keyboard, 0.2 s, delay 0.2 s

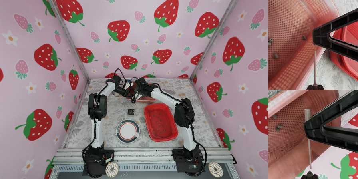R 28 732 582, -28 75 59, -75 -56 35, 6. L -20 757 548, 81 58 -4, 40 -60 -69, 4. Camera 878, 0 77 63, 100 0 0

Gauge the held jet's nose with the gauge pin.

R> x5 L> d1 w2 i1 x4
